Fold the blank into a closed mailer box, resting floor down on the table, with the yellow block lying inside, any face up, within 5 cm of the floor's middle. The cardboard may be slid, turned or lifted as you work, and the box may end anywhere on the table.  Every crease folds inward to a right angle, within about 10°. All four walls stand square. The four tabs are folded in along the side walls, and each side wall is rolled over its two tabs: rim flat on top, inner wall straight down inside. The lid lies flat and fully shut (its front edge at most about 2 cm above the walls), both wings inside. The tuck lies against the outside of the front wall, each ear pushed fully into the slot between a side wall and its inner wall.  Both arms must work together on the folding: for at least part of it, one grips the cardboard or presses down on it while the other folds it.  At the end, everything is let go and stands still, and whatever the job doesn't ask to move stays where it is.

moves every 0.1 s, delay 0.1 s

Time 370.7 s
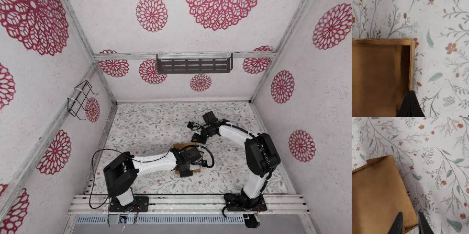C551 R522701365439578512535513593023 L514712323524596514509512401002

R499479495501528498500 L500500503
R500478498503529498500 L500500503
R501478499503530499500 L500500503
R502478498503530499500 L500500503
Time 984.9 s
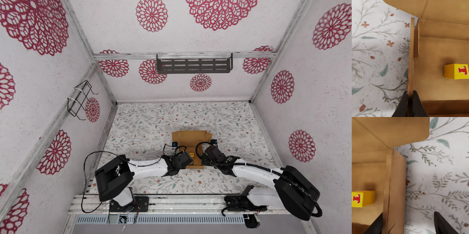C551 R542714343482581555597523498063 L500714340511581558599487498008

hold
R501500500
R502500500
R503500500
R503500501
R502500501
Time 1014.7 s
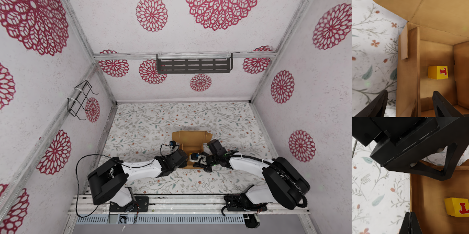C551 R522711328427568503505500600002 L504712341531577556594465496063

L498521500497502501500
L499517500498502500500
L499513500
L499510499
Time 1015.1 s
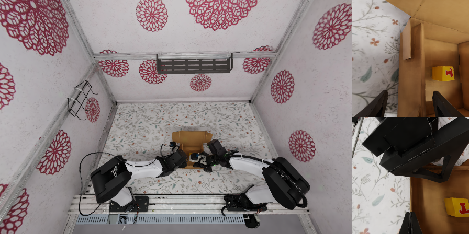C551 R522711328427568503505500600002 L504715341531577555594465496063

L498510499498502500500
L497511498498502501500
L497511498498502501500
L497511498498502501500
L497511498498502501500
L497511498498502501500
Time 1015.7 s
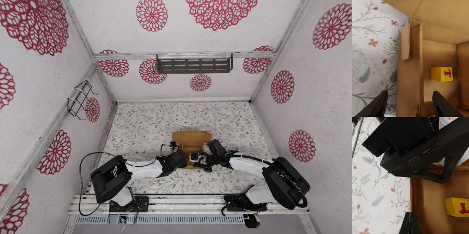C551 R522711328427568503505500600002 L504715341531577556593465496063

L497510499498502501500
L498507499
L500502500
hold
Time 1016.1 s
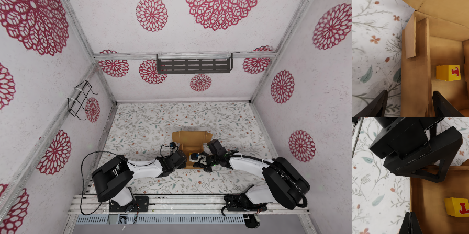C551 R522711328427568503505500600002 L503718341531578554594466495063

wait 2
L498501500
L496501500
L494501500
L493499500
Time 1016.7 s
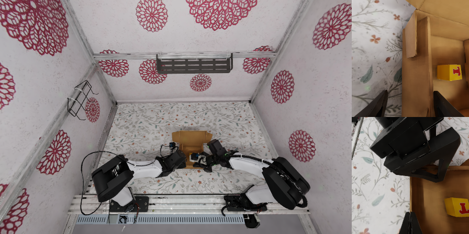C551 R522711328427568503505500600002 L502718341531579553594466495063

L494496501
L496493501
L495493501
L494493501
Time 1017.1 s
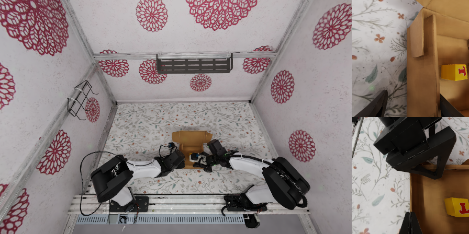C551 R522711328427568503505500600002 L501719341531579553594466495063

L494493500
L493493500
L493494500
L493495500
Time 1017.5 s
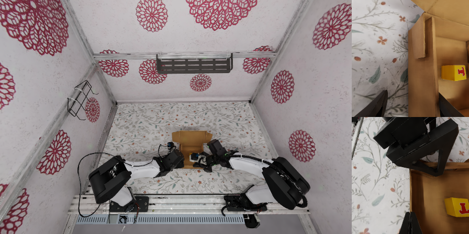C551 R522711328427568503505500600002 L500718341532578553594465495063

L493495499
L493496499
L493496499
L493496499
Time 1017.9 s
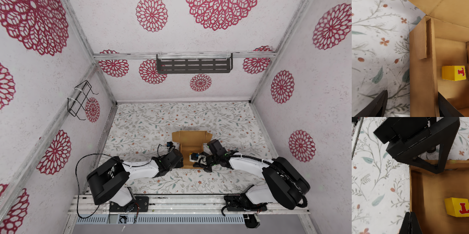C551 R522711328427568503505500600002 L499717341532578553593465495063

L493496499
L493497499
L493497499
L493497498
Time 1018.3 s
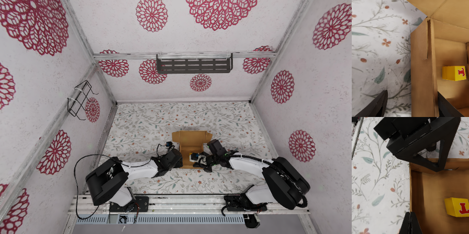C551 R522711328427568503505500600002 L498717342533578553593465495063

L493497498
L494497498
L495498498
L495498498
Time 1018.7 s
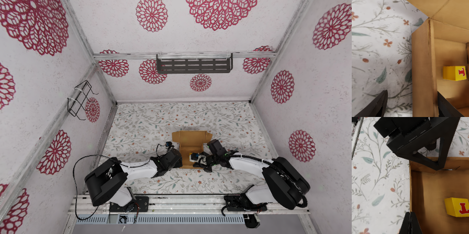C551 R522711328427568503505500600002 L498717342533578554593465495063

L495498498
L495498498
L495498498
L495498498
L496498499
L497499499
hold
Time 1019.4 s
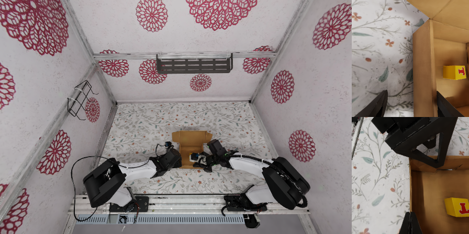C551 R522711328427568503505500600002 L497716341532578554593465495063

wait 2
L498501500
L497500500
L496500500
L495500500
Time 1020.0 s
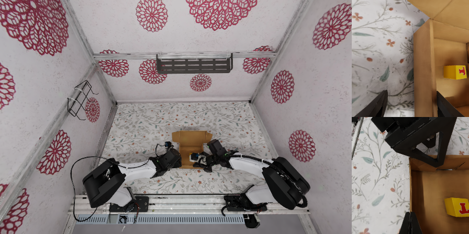C551 R522711328427568503505500600002 L497716341532578554594465495063

L497500500
hold
hold
hold
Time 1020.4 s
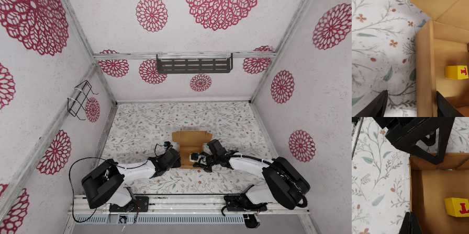C551 R522711328427568503505500600002 L496716341532578554594465495063

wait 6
L503500501
L506500502
L509499503501499500500
L511498503
L512497507503498500500
L511496512506497500500
L511494515508497499500
L512493517509497498500
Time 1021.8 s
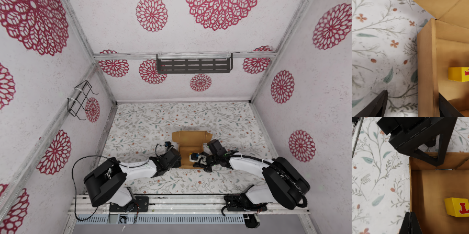C551 R522711328427568503505500600002 L496717342529579554595468496064

L513491519510497498500
L513490519510497498500
L513490520510497498500
L513489521510498498500
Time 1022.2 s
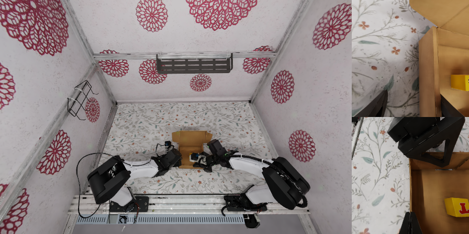C551 R522711328427568503505500600002 L496718345527576559595469497064

L513489518508498497500
L513489518508499497500
L513490518508499497500
L512490518508499498500
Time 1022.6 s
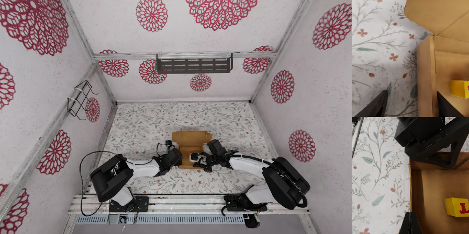C551 R522711328427568503505500600002 L497718348526574562595470496064

L510491519508498498500
L510490520508498498500
L510490520507497497500
L510490517506498497500
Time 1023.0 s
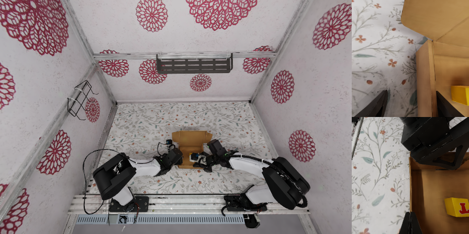C551 R522711328427568503505500600002 L497718350525572564596471495064

L510490513506498497500
L509490511505499497500
L509491510505499497500
L509491510504499497500
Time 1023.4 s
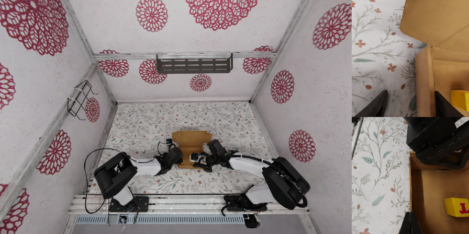C551 R522711328427568503505500600002 L497718351525571566595471495064

L509492509504499497500
L508492509504499498500
L508492509504499498500
L508492509504499498500
L508492509504498497500
L508492509504498497500
L508493508503499497500
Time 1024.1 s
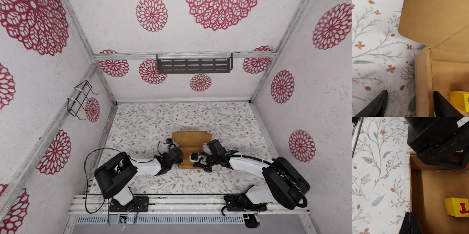C551 R522711328427568503505500600002 L497717352525570566595471495064

L507494507503499498500
L507495506502499498500
L507495506502499498500
L507495506502499498500
L506496506502499498500
L506496505
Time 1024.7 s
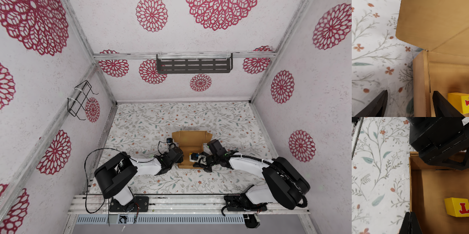C551 R522711328427568503505500600002 L498717353525570567595470495064

L505496504
L504496504
L505496504
L505496504
L505496504
L504497503
L504497503
L504497503
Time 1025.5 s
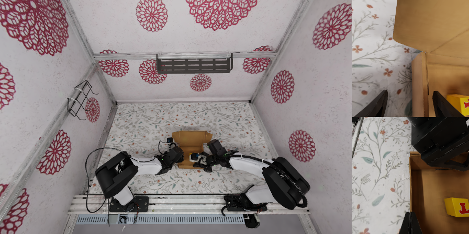C551 R522711328427568503505500600002 L498717353525569568595470495064

L503497502
L503497502
L503498502
L503498502
L503498502
L503498502
L503498502
L503498502
L502498501
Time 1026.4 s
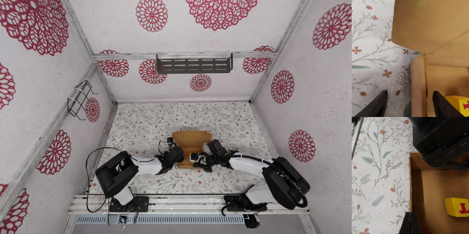C551 R522711328427568503505500600002 L499716354526569568595470495064

L502499500
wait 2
L502498497499500501495
L503497494498501503495
L502497491497501504494
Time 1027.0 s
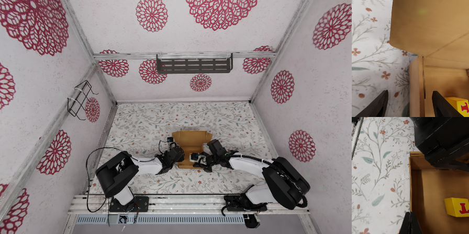C551 R522711328427568503505500600002 L499715354526568569595469495061

L501499488496501506494
L499500486496501507494
L498499488497501507494
L497499489497500507494
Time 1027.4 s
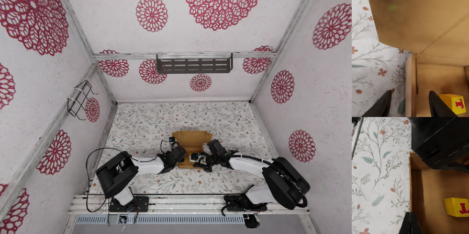C551 R522711328427568503505500600002 L501715353524570567596472495052

L496499490497500507494
L496499491498500505494
L496500493498500504494
L495501494498500503494
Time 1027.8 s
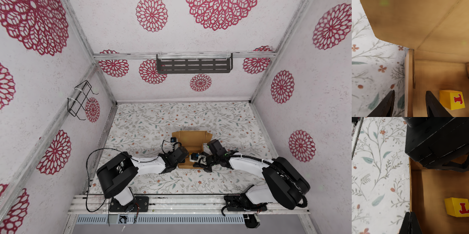C551 R522711328427568503505500600002 L501714351521572566597477495044

L496500495499500502494
L495499496
L493499496
L491500496
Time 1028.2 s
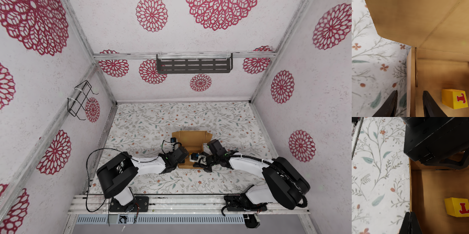C551 R522711328427568503505500600002 L501715351520573566597478495037

L489501496
L488501495
L488500495
L489499496
L490499497
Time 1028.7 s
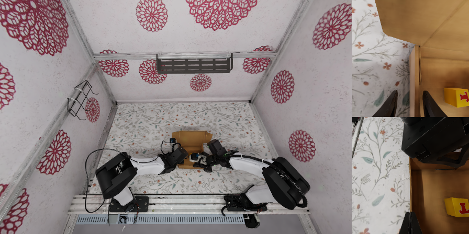C551 R522711328427568503505500600002 L500715350519573566597478496037

L490500496
L489501496
L489501496
L490501496
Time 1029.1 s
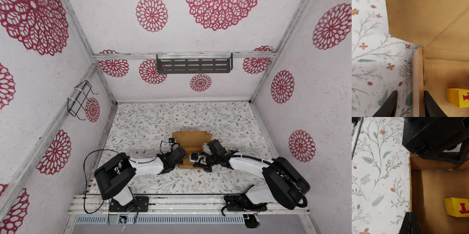C551 R522711328427568503505500600002 L498715350519573566598478496037

L492500496
L493501496
L493501496
L494501495
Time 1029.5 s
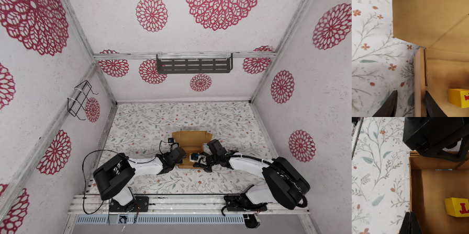C551 R522711328427568503505500600002 L497715351519572566597478496037

L496499495498501501495
L498498495498501501495
L500496495498501501495
L502494495
L503493495
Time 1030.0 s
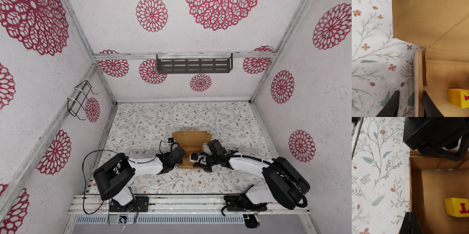C551 R522711328427568503505500600002 L497714351519573566598478496031

L503493495
L501495495
L500497495
L499498495
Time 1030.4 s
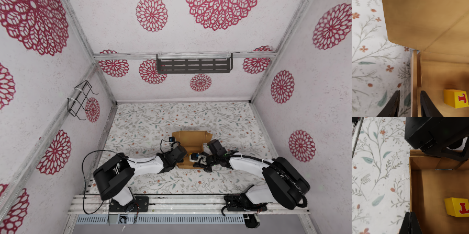C551 R522711328427568503505500600002 L499713351519573566598478496030

L499499495
L499498495
L499498495
L499498495
L499498495
L499498495
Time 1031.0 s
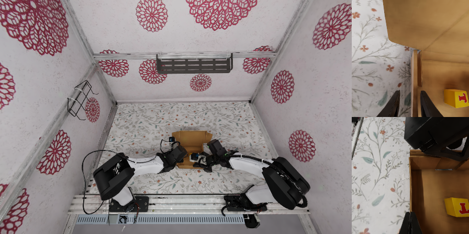C551 R522711328427568503505500600002 L499713351519573565598479496030

L499498496
L499497498
L500497500
L500498500
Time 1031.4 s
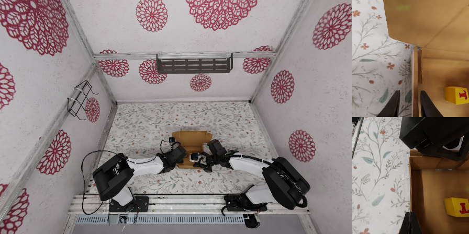C551 R522711328427568503505500600002 L498713350518574565598479496030

L500498500
L500498500
L500498500
L500498500
L500498500
L500498500
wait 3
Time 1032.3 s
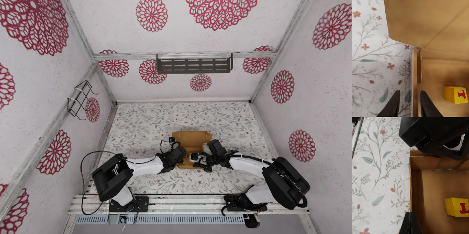C551 R522711328427568503505500600002 L498712350519574565598479496030

hold
L500501501
L499502502
L499503503
L500503503
L499504502
L498504502
L496504502
L495504502
L494505502
L493505501
L492506500
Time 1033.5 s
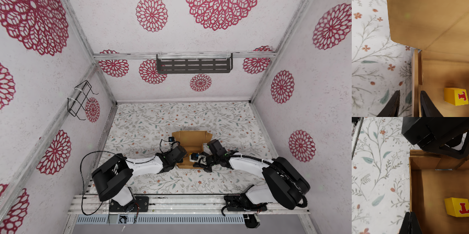C551 R522711328427568503505500600002 L498712350518573565598479496030

L492506500
L494506500
L495506500
L495506500
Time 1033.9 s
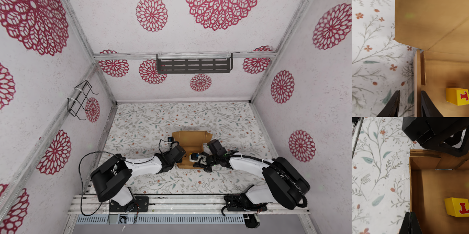C551 R522711328427568503505500600002 L497712351519573565598478496030

L495506500
L495506500
L496505499
L498504499
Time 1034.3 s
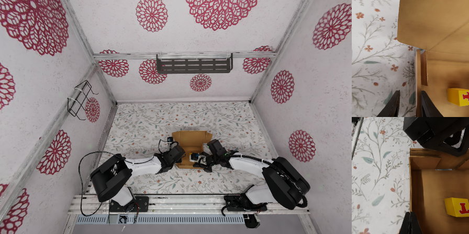C551 R522711328427568503505500600002 L496713351519573565598478496030

L499502499
L499502499
L499502499
L499502499
L499502499
L499502499
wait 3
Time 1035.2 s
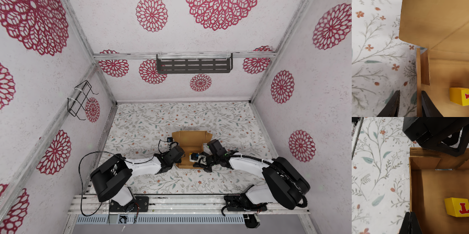C551 R522711328427568503505500600002 L496714351519574565598479495030

hold
L502499500
L505498499
L507497499
L509496499
L511495500
L512494500501500501500
L512495500
L509498500
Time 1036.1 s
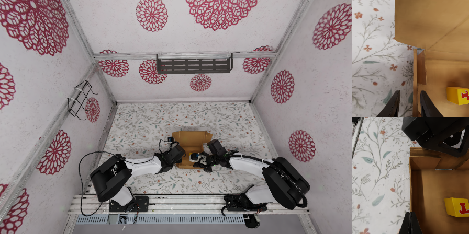C551 R522711328427568503505500600002 L497712350520574565598479495030

L505500501
L505500502
L505499502
L505499502
L505499502500498501495
L505499502500498501495
L506499502501499501494
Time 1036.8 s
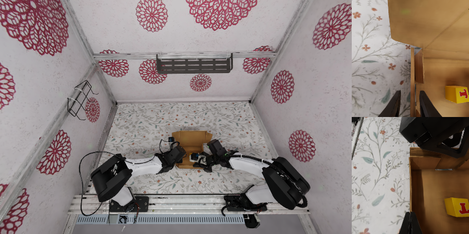C551 R522711328427568503505500600002 L498713350519574565598479494027

L505499502501499501494
L505499502501499500494
L505499502501499500494
L505499502501499500494
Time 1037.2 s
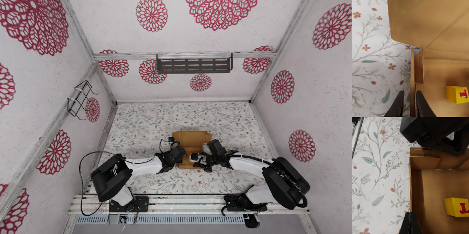C551 R522711328427568503505500600002 L498712350519574564598479495019

L505499502501499500494
L505499502501499500494
L505499502501499500495
L504498502501499500495
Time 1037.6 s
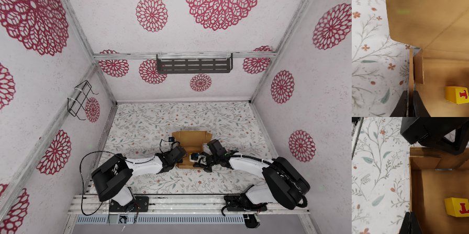C551 R522711328427568503505500600002 L498713350519574565598479495010

L503498501501499500495
L502498501500500500495
L503498501500500500495
L503498501500500500495
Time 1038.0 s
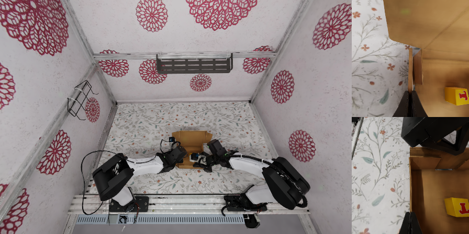C551 R522711328427568503505500600002 L498713350518574565598480496007

L503498501500500500507
L503498501
L503498501
L503498501
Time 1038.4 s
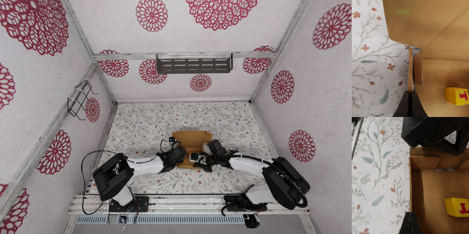C551 R522711328427568503505500600002 L498713350518574565598480496007

L502498501
L502498501
L502498501
L502498501
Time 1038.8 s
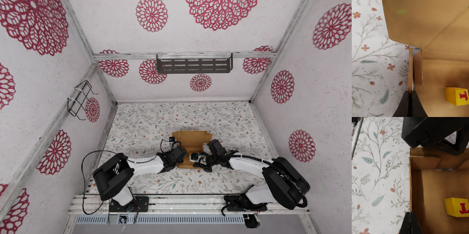C551 R522711328427568504505500600002 L498713350518574565598480496007

L502498501
L502498501
L502498500
L502498500
L502498500
L502498500
L502498500
L503498501
L505498500
L506498500
L507498501
L508498500
L509498500
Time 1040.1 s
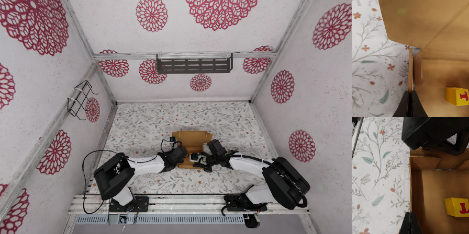C551 R522711328427568504505500600002 L498713350516575565598482496007

L510498500501500497500
L511498500501500496500
L512498500501501496500
L512498500500501496500
